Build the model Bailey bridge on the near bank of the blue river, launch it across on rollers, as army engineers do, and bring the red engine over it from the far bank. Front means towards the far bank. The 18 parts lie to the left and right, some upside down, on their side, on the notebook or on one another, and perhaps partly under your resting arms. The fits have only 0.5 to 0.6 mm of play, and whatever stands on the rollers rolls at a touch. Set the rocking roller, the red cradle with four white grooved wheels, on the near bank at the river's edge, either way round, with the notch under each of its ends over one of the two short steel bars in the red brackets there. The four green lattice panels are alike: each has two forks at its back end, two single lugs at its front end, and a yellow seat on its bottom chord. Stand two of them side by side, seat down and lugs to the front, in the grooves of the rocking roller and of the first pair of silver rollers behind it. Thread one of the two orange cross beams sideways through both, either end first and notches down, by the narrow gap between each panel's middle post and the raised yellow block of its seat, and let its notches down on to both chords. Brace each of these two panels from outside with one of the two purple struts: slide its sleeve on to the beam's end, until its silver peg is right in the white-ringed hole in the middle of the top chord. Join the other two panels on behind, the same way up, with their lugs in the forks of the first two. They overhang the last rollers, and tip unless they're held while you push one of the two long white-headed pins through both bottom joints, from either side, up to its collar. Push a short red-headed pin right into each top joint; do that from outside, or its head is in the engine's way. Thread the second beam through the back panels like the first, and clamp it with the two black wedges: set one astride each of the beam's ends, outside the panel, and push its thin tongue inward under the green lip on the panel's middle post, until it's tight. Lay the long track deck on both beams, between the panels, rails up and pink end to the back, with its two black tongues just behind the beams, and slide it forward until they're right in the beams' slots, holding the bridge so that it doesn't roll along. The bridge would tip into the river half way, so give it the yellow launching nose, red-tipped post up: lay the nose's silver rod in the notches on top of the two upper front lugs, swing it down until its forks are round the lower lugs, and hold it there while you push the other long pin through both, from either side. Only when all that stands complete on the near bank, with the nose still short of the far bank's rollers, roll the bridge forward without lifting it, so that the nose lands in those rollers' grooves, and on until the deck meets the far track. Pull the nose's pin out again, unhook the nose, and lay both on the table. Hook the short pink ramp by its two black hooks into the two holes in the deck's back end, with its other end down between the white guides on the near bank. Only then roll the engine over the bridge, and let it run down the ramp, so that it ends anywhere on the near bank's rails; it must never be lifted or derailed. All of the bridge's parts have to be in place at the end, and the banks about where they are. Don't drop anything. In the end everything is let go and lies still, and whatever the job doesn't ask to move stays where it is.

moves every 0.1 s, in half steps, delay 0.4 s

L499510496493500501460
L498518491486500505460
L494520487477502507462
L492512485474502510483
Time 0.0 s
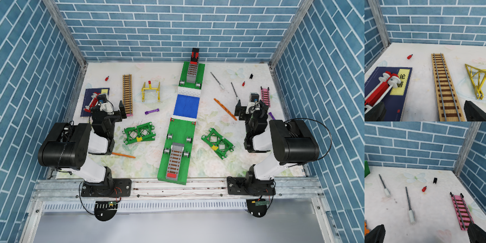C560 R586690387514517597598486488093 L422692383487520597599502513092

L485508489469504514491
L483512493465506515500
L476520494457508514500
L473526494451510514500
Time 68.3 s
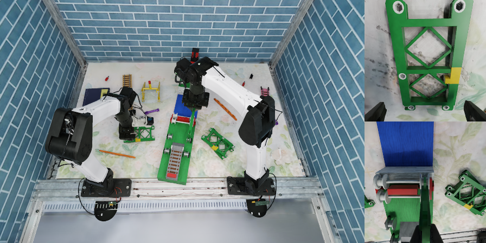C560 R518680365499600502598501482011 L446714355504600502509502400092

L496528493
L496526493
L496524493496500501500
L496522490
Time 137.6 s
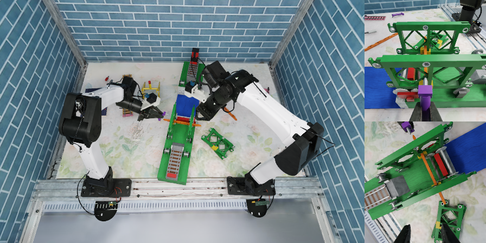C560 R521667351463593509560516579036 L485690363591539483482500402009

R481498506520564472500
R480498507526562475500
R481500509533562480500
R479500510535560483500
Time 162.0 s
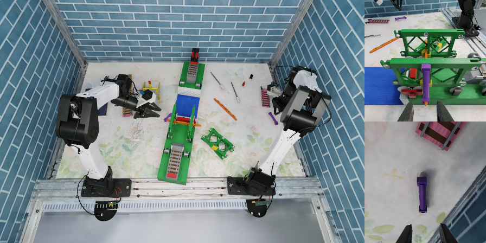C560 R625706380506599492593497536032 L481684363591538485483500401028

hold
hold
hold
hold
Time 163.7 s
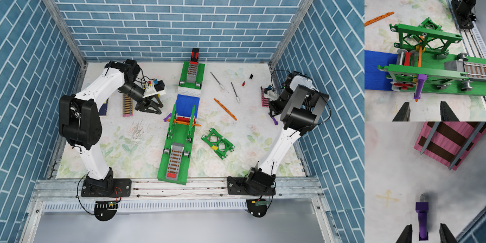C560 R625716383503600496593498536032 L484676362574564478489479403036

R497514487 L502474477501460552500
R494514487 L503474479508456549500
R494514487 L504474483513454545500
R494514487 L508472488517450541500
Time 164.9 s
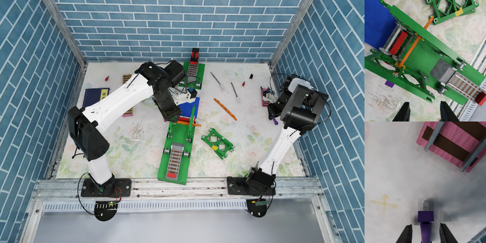C560 R624720381502600494593500536032 L498670349524597501545489411036

L516474510549442492500
L515480511548442488500
L519482513549444483500
L517484514550446478500
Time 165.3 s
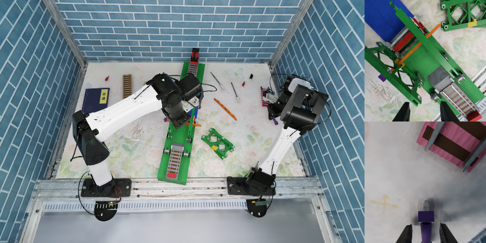C560 R624720381502600494593500536032 L504669345515597519563506422036

L517482514550446472500
L517482517550448467500
L519480518551450461500
L516484518550454457500
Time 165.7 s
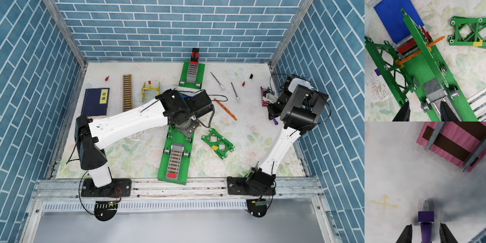C560 R624720381502600494593500536032 L509670341511592538577517439036

L516486518550456454500
L510478523540466460500
L507476523535470464500
L503476524530476468500
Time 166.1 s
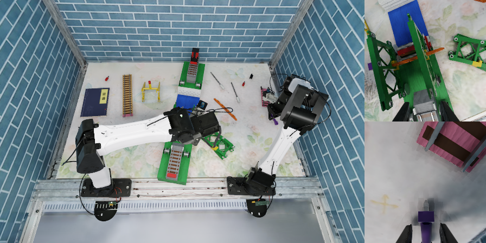C560 R624720381502600494593500536032 L513673339510582556589518457036

L496482520527478473500
L495484515526482478500
L495478515523484480500
L490478516520486483500
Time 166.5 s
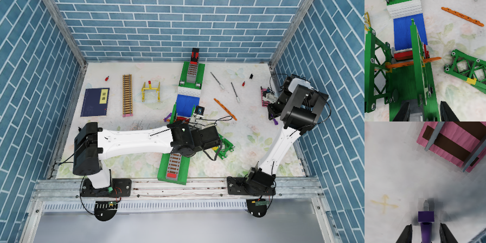C560 R624720381502600494593500536032 L515676338513573567595510471036

L486480515519488486500
L483484514519488489500
L485480513516490491500
L488474513516492491500
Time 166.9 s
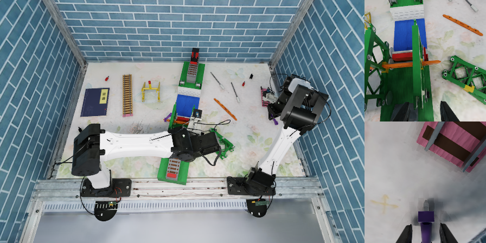C560 R624720381502600494593500536032 L516678338514568572597505476036

L489472515515492492500
L488474513515492492500
L486474512513492494500
L486474512513492494500
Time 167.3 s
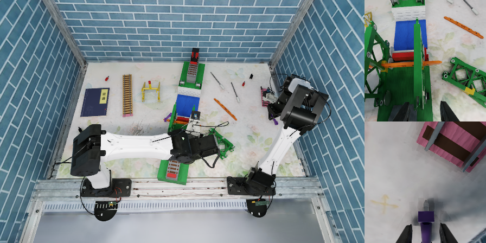C560 R624720381502600494593500536032 L516680338514566573598504478036

L488476511512494495500
L492484509509496498500
L495492507
hold
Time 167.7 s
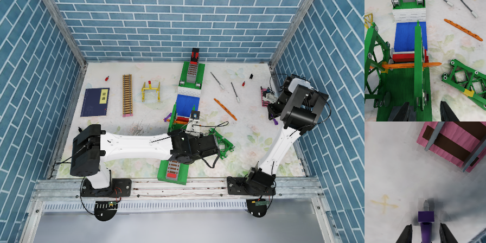C560 R624720381502600494593500536032 L515679339514565575598503480036

hold
hold
hold
hold
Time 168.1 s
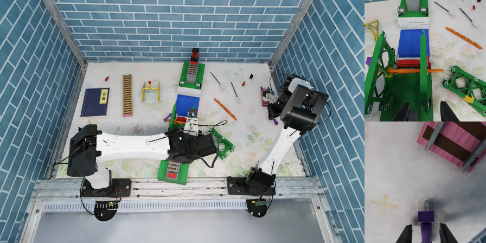C560 R624720381502600494593500536032 L514676340514561578598501482036

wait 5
R501498502499500498467 L504514505499500498490
R501498502500500500467 L506522510497502497490
R501500502500500500488 L509526513497502497494
R500500500500500500492 L508524515
R498498501500500500492 L509520513
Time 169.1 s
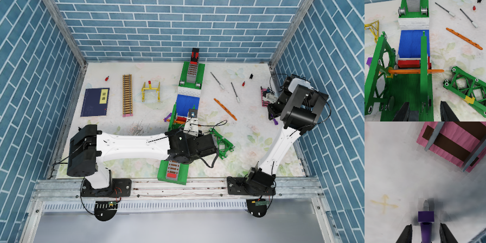C560 R624720381502600494593500536022 L514676340513561578598502482034

R500500500500500500492 L508524509
L508522506
L505522506496502501500
L505522506
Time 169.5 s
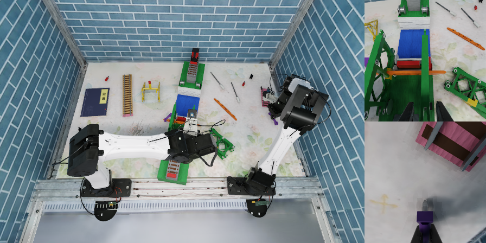C560 R624720381503600494593500536009 L514679342514560579598501482027

L504522505
L505520503
L506518500
L506516500
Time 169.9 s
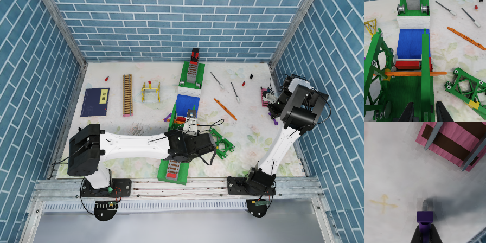C560 R624720381503600494593500536009 L514681343514560579598500482027

L506516500
L506516500
L504516502
L503512500
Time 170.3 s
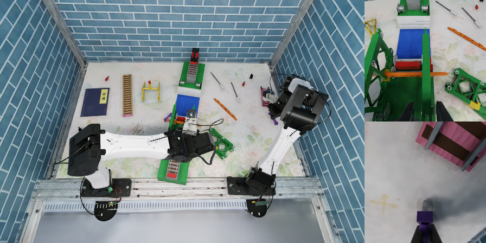C560 R624720381503600494593500536009 L514681343514560579598500482027

L503506500
hold
hold
hold
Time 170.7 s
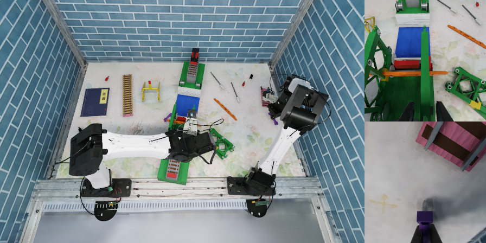C560 R624720381503600494593500536009 L514683344514561578598501482027

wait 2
R497490497498500501492 L500498500500498500474
R495480491496500501492 L500500500500498500474
R495458494497498503492 L500498500500498500490
R494436500503498503492 L500498500500498500490
